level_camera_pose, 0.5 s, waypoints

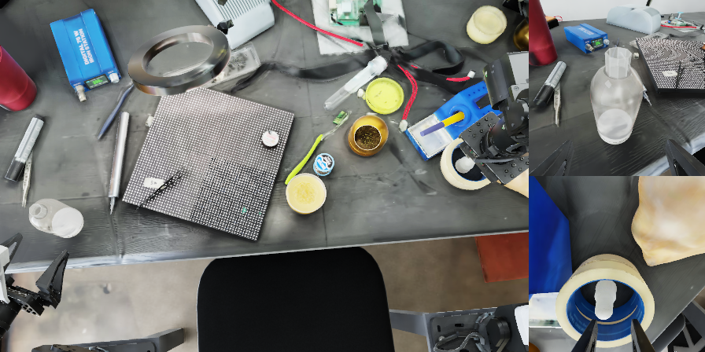R 372 755 229, 12 99 4, 57 -4 -82, 32. L -367 749 78, 32 34 88, 94 -4 -33, 84. Camera 820, 0 97 26, 100 0 0
R593689307512599504557496418032 L408687269532534588594496467084

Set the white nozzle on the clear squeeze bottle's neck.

R593694310512599509557500418031 L410691276541523588591498458083
